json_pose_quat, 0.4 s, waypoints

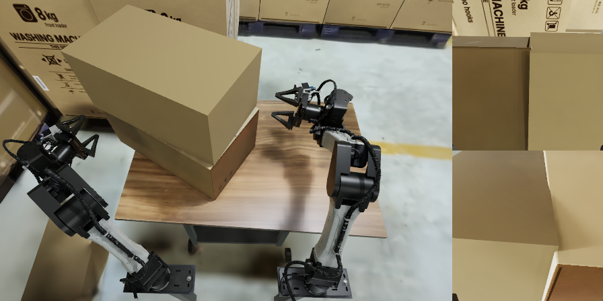R 489 -130 247, 27 96 2, 7 0 -100, 94. L 412 485 220, 92 -39 -1, 2 1 100, 94. Camera -117 5 891, 55 3 -83, 3 -100 -2
{"right": {"position": [0.489, -0.130, 0.247], "rotation": [0.703, -0.697, 0.073, -0.120], "gripper": 0.094}, "left": {"position": [0.412, 0.485, 0.220], "rotation": [0.590, 0.589, 0.398, 0.383], "gripper": 0.094}}

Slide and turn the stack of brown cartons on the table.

{"right": {"position": [0.541, -0.105, 0.225], "rotation": [0.703, -0.697, 0.097, -0.097]}, "left": {"position": [0.427, 0.461, 0.221], "rotation": [0.603, 0.598, 0.382, 0.365]}}
